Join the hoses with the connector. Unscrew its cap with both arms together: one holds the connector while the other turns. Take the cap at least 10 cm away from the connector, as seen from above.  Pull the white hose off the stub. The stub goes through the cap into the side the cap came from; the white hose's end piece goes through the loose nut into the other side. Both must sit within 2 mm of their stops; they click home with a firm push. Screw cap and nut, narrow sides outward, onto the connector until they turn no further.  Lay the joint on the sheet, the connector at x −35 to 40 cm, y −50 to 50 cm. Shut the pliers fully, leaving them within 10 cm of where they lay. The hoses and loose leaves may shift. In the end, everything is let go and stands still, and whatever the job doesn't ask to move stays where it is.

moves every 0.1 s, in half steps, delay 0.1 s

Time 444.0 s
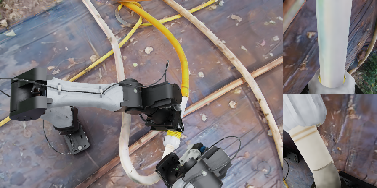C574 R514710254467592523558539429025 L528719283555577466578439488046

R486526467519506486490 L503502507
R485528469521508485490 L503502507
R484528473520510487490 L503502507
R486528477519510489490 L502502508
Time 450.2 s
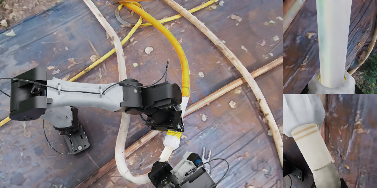C574 R513716255479585548553551432025 L528718283555577467578438486046

R504502491480488501490
R504504491480488501490
R504504491481486500490
R504502491479486499490
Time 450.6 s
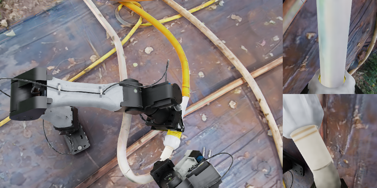C574 R513714255474588541552548430025 L528718283555577467578438486046

R502504489485488497490
R501508491489488495490
R501508491492490495490
R501508491493490496490 L497502498
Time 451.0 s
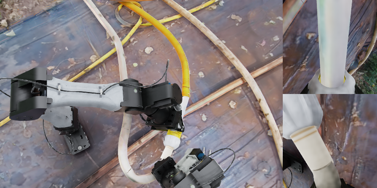C574 R513714255472589536553545428025 L528718283555577468578438486046

R501508491493492496490
R498508492493492496490
R498508492493492496490
R500506493495494497490
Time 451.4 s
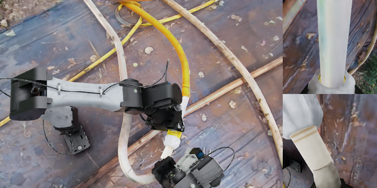C574 R514714255473590535555544429025 L528718283555577468578438486046

R498508492
R500506493
R500506493
R500506493
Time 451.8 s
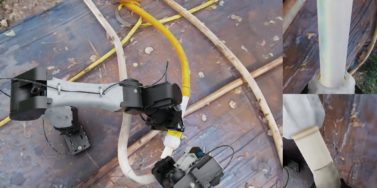C574 R514714255473590534557543430025 L528718283555577467577438486046

R501504496
R499504494
R501504496
R501504496
R501504496
R501504496
R499504497
R499504497
R498502496
R498502496
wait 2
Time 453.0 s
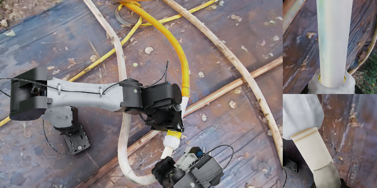C574 R514714255474591533558542430025 L528719283555577467578439486046

hold
R498500499496500502490
R498498499492498505490
R503496499490496505490
R506490502488496504490
R509488504487494501490 L503496502
R509488504486494500490 L503496502
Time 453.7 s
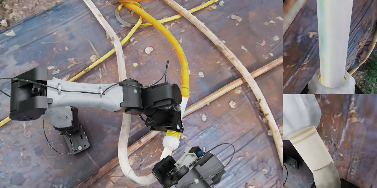C574 R513714254469591528556541428025 L528719283554577467578439486046

R511490505487492498490 L503496502
R510490507488494500490 L503496502
R511492509491496499490 L503498502
R511494512494496498490 L503496502
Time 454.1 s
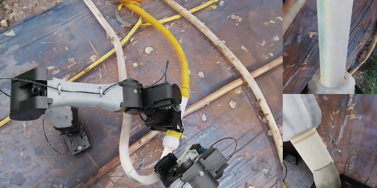C574 R514713254466592521558538428025 L528719283554577467578439486046

R512494515 L503498502
R511496517 L503496502
R509496515 L503498502
R507496514 L503498502
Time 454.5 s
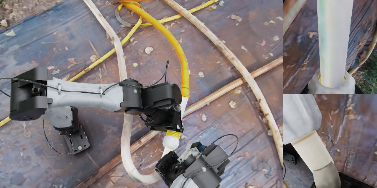C574 R515713254466592518559536428025 L528719283554577467578439486046

R507494514 L502498501
R507494514
R504496512
R504496512
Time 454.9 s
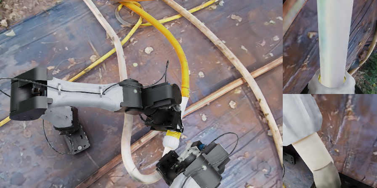C574 R515713255466592517560536428025 L528719283554577467578439486046

R502496511
R501496510
R501496510
R502496508
R500496507
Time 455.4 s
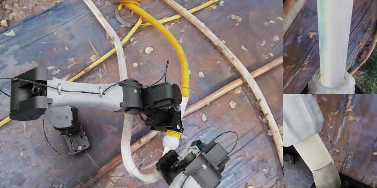C574 R515713255466593517561535429025 L528719283554577467578439486046

R500496507
R500496507
R500496507
R500496507
R500498507
R500498507
R500498507
R500490519496508502490 L496492476491508499490
R499482531492512505490 L490488453483518501490
R499482542498516506490 L484482433476524501490
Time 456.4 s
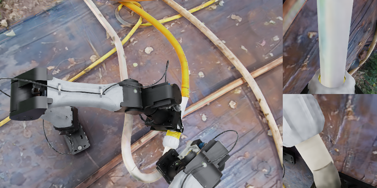C574 R515713255466593516560534428025 L528719283554577467578439486046

R500484552508518505490 L478478412469532499490
R499482564518516505490 L473472399462538499490
R500478574526514505490 L465466382457544501490
R499480571527512506490 L465468384457544501490
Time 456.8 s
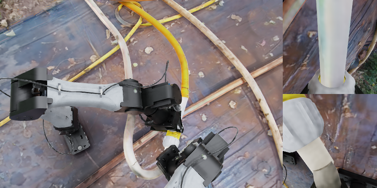C574 R515711256467594510557528423025 L528719283554577466578439487046

R499480568530510505490 L466466387458544499490
R499480568530506505490 L466466387460544500490
R499480568530506505490 L466468387460544500490
R497480563529506507490 L466468390461542498490
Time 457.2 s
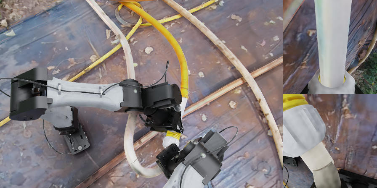C574 R515711257468594510555527421025 L527719282554577465578439487046

R497480563529504507490 L466468390461544498490
R497480563530504505490 L466468390460544500490
R497480563530504505490 L466468390460544500490
R497480563530504505490 L466468390461544498490
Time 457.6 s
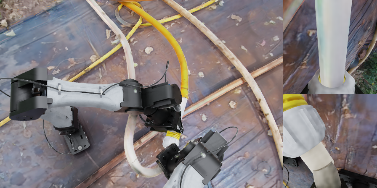C574 R515711257467594510555527421025 L527719282554577465578439487046

R497480563530504505490 L468466388461542498490
R497480563530502505490 L466468390461542498490
R497480563530502505490 L466468390461544498490
R497480563530502505490 L466468390460544500490
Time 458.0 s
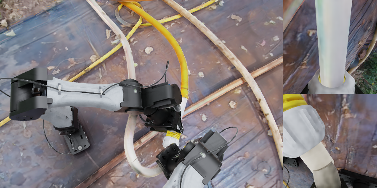C574 R515711257467594510554527420025 L527719282554577465578439487046

R497480563530502505490 L466468390461544498490
R497480563532502506490 L466468390461544498490
R497480563532502506490 L466468390461542498490
R497480563532502506490 L466466390461542498490
R497480563532502506490 L466468390461544498490
R497480563532502506490 L466468390461544498490
R497480563532500506490 L466468390461544498490
R497480563532500506490 L466468390461542498490
R497480563532500506490 L466468390461542498490
R497480563532500506490 L466468390461544498490
R497480563532500506490 L466468390461544498490
R497480563532500506490 L466468390461544498490
R497480563532500506490 L466468390461542498490
R497480563532500506490 L466468390461542498490
R497480563532500506490 L466468390460544500490
R497480563532500506490 L466468390460544500490
R497480563532500506490 L466468390461542498490
R497480563532500506490 L466468390461542498490
R497480563532500506490 L466468390461544498490
R502480544528494501490 L468482413472538503490
R506482528523490498490 L470496433481532507490
R506482528523490498490 L473496432481530507490
R506486516517490496490 L479498451485524505490
R506488506512490496490 L484502466491518503490
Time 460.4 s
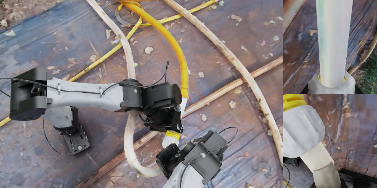C574 R515711257467594510554527420025 L527719282553577465579440486046

R505490503509492497490 L485504471492516505490
R505490496506492494490 L486506481497512505490
R505492492503492495490 L488508490499508504490
R505492489502492494490 L490508493501506506490
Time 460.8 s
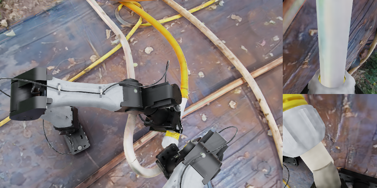C574 R515711257467594510555528421025 L527719282553577465579440486046

R505494484501494496490 L489510498503504507490
R506494483499494494490 L491510503504504505490
R506496480497494493490 L492512509507502504490
R506496480497494493490 L492512509507502504490
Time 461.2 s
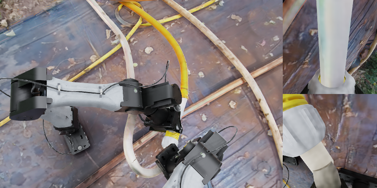C574 R515711257466594510555528422025 L527719282553578465579440486046

R507496478497494493490 L493512515508500505490
R505496477495494492490 L492514519508498505490
R505496477494494494490 L494512517508498505490
R505496477494494494490 L494512517508498505490
R505496477495494492490 L494512517508498505490
R505496477495494492490 L494512517508498505490
R505496477494494494490 L494512517509498504490
R504496479496494495490 L494512517509498504490
R505496482496496495490 L494512517508498505490
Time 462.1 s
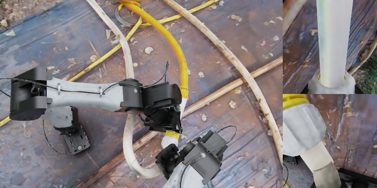C574 R515711257466594509557528423025 L527719282552578465579440486046

R505496482496498495490 L494512517508498505490
R504498483496500495490 L495512518509498504490
R504500486 L496512521509498504490
R504500486 L496512521511496505490
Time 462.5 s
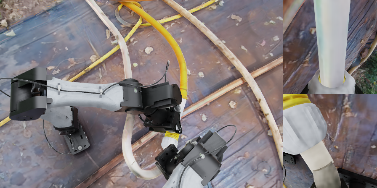C574 R515711256468594509559528424025 L526719282552578464579441486046

R504502486 L496512521511496505490
R503502488 L496514521511496505490
R502502497498502499540 L497508501505504503490
R504502505503502499540 L496502481497510501490
R507504519513496494540 L496502481497510501490
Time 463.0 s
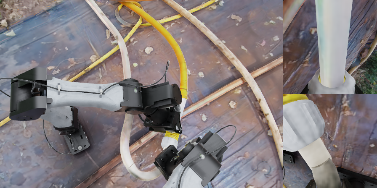C574 R515710255468594507559526424049 L526719282552578465579441486046

R507506538524490492514 L496502481497510501490
R506508542530482486507 L496502481497510501490
R499512538531474485500 L496502481497510501490
R499514535534468481500 L496502481497510501490
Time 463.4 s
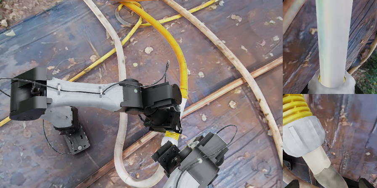C574 R518710258477596515563526427076 L526719282552578465579441486046

R496512536534462481500 L496502481497510501490
R493512536535460480500 L496502483497510501490
R495514537535458480500 L497502486497508501490
R492514538532458480500 L496500488497506501490
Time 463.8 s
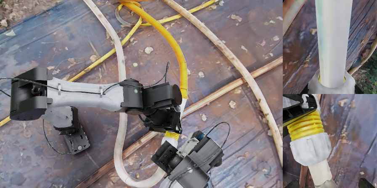C574 R521711261490596527577525441076 L526719282552578465579441485046

R491514539532458480500 L496498488497506501490
R491516544526462486500 L498498489497506501490
R488518545523468491500 L499496490496504499490
R486518541517474496500 L501496491
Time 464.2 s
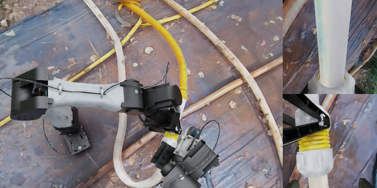C574 R523712265498592538588520456076 L526720281551579465580442484046

R483518537512480503500 L500494493
R484516535509484504500 L500494493
R486518536508486505500 L500494493
R486522536506488509500 L500494493
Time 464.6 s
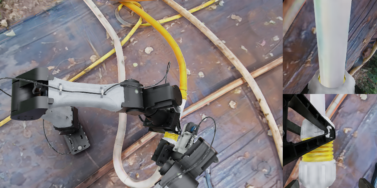C574 R524713268500591542591517462076 L526720281550579464580442484046

R486526536506488509500 L502494494
R489524538506490509500 L502496494
R487520535506490509500 L501496496
R486518529506492509500 L501496496
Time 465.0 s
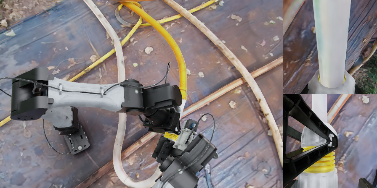C574 R524715270499591542591517464076 L526720281550578464580442484046

R485512526507492507500 L501496496
R486512525506492509500 L501496496
R485512523506492509500 L501496498
R485512523506492509500 L501496498
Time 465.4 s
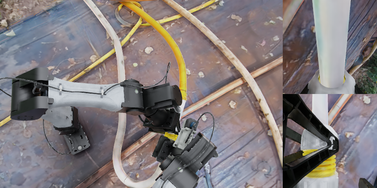C574 R524715271499591542592518464076 L526720281550578463580441484046

R488510518505494508500
R489508510503496507500
R494504506
R496502502
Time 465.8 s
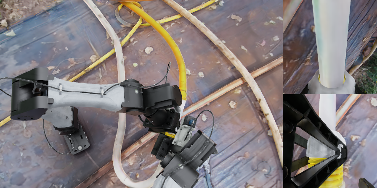C574 R523716273495590544592521467076 L526720281550578463579441484046

hold
hold
hold
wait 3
R496506495498500499460
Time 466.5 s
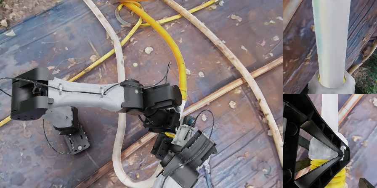C574 R522716274494589545592522467076 L526720280550578462579441484046

R494508491498500499460
R492508490498500499460
R498506489498502496460
R498506489497502498460
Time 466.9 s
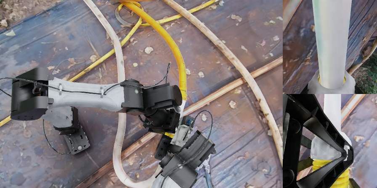C574 R522717274493589545592523468048 L526720280550578462579441484046

R498506489497500498460
R498504489
R498504489498502506490 L502498501499498494490
R498504489501504513490 L502498501498498489490
R497504491504506519490 L502500501495496485490
R493504496507504526490 L497500501495494482490
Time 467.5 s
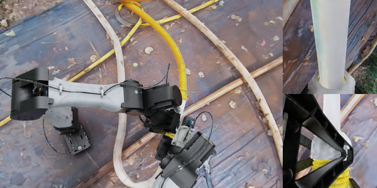C574 R522717274494588546592524468048 L526720280552576462578439484046

R489504498508504532490 L494500501493494481490
R487502498509506534490 L493500503492494483490
R488498500509506534490 L495496504492496483490
R490494501509508534490 L497494505493496481490
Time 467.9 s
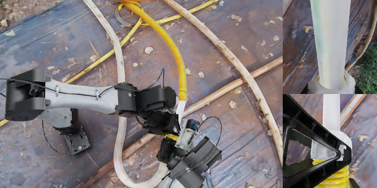C574 R522718273485585550588535467048 L526721279559570461572432488046

R491492503510508533490 L497490505491496480490
R491490503510508533490 L497490505493494478490
R492490505512508534490 L498488503493494478490
R491490506510508535490 L498488506491494480490
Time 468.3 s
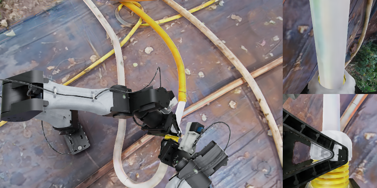C574 R522718273477581553583545467048 L526721279566564460566426491046

R500500500500500500490 L500500500500500500490
R500500500500500500490 L500500500500500500490
L504496505
R501500496 L504496505
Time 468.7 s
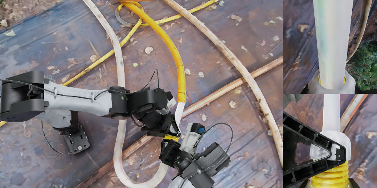C574 R522719272474580554582548468048 L526722279567562459566425494046

L504496505
R501500496498500499540 L504496505
R501500496497502501540 L504496505
R501500496499502502534 L501498506
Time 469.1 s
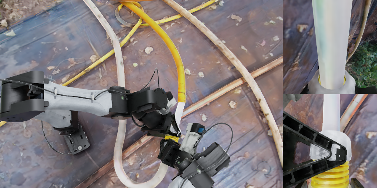C574 R522719272474581553582548467070 L527721279568561459565424494046

R502498497500502500505 L499502504
L499502504
L499502504
L499502504
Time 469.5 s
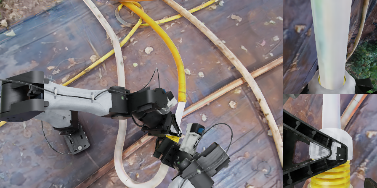C574 R522719272474581553582548467089 L527721279568561459564424494046

L498504503
R504486493 L499504502
R507476485 L497504501
R519458479501500496500 L497504501
R532440476504498491500 L497504501
R549436477503494481500 L497504501
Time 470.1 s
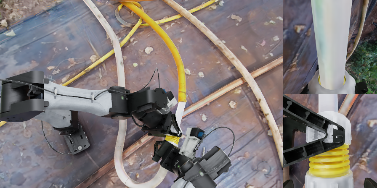C574 R521718268470582550578551464089 L527721279568561459564424494046

R558446473499490476500 L497504501
R566470471489486469500 L496508499505498508490
R574490467480484465500 L494512498508498513490
R578510460471484467500 L494516501517496521490
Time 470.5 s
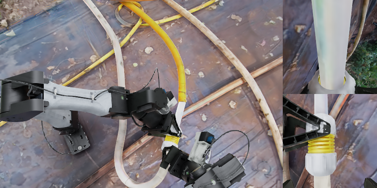C574 R527711263476585546583543464089 L526721279567562459565425494046

R582516455466482468500 L496520502526494526490
R584514452461482468500 L499524504531492532490
R584512447461480468500 L501530506535490535490
R582508444460480469500 L503534507536488536490
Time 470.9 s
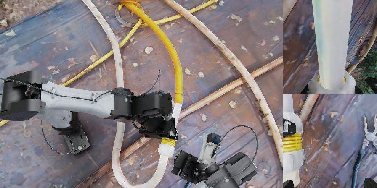C574 R537714256484595528590526464089 L524723277557575466576436487046

R581508441459480471500 L500534507536488536490
R575510446461480475500 L500534507538488537490
R570514448464480479500 L499534509538488537490
R553510463475486484500 L499534509538488537490
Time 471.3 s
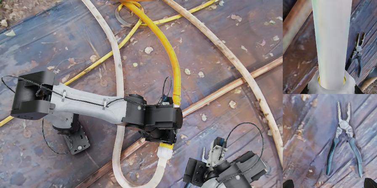C574 R546717248493599509595509469089 L522727276540589480587456479046

R536502478485490490500 L497534508538488537490
R527494491494494491500 L499536509537488531490
R523494498497496493500 L499540509533490526490
R522494500499498494500 L498546511527492520490
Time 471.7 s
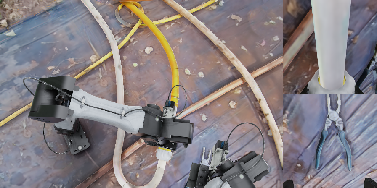C574 R549718244496600500596504473089 L521731276523597494594477477046

R521494501 L496548509523494515490
R516496501 L495542511518496512490
R509498501 L494540513516496508490
R504500501 L494540513516498508490
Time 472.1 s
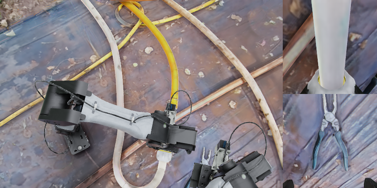C574 R551718245498600500596502473089 L521735275518598499596483477046

L493544515516498508490
L489546514516498508490
L484546514515498510490
L482548512515498510490
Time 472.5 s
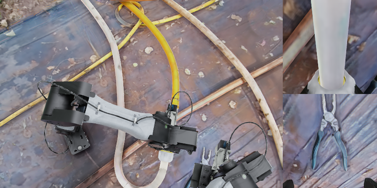C574 R551718244498600500596502474089 L523737275519598500596481477046

L481550514515498510490
L480546513514498511490
L479540515516498513490
L479538515516498513490
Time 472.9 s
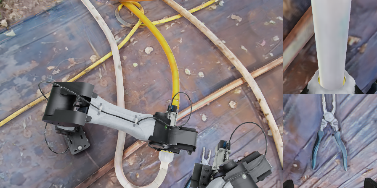C574 R551718244498600500596502474089 L523739275520598499595481478046

L479538515516498513490
L479536515516498513490
L479536515516498513490
L480530513512498510490
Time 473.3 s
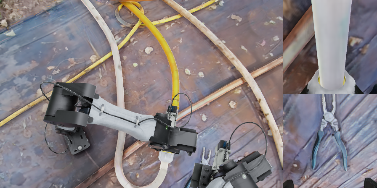C574 R551718244498600500596502474089 L523740275519598501596482477046

L481520514510498507490
L486514515508498505490
L489510514507498504490
L493506515505498503490
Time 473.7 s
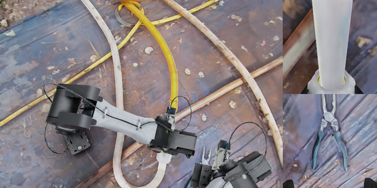C574 R551718244498600500596502474089 L522743275516599503596485477046

L496504514
L497502512
L499502509
L499502509
L499500509
L500500507
L500500507
R500518500 L500500507503500499520
